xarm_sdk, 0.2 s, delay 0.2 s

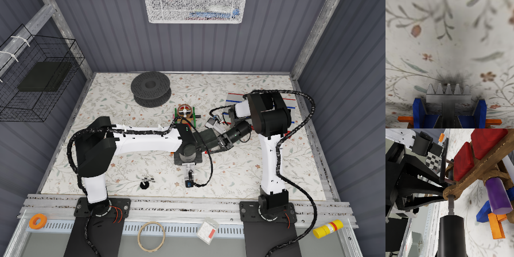R 218 -94 57, -51 82 -24, 51 7 -86, 12. L 182 -10 51, 25 2 -97, -10 100 -1, 11. Camera -189 -47 818, 56 3 -83, 3 -100 -1
right.set_servo_cartesian([217.6, -94.2, 56.9, -105.9, -27.2, 39.4])
right.set_gripper_position(114)
left.set_servo_cartesian([181.7, -9.5, 50.8, -179.5, 14.5, -174.2])
left.set_gripper_position(101)

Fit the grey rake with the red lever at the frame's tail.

right.set_servo_cartesian([217.0, -98.0, 57.2, -105.2, -25.7, 39.1])
right.set_gripper_position(0)
left.set_servo_cartesian([181.1, -8.4, 50.8, -179.8, 14.5, -174.8])
left.set_gripper_position(0)
